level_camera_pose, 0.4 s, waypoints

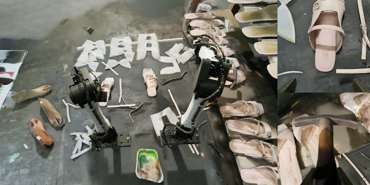R 439 730 510, 74 66 -12, -30 16 -94, 34. L -267 936 470, 2 90 43, 100 1 -7, 84. Camera 1056, 0 88 47, 100 0 0
R610683378574566488470516406034 L433734367502590543600501493084

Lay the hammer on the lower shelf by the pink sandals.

R615683367575559469461501408000 L434737369506588548599499488084
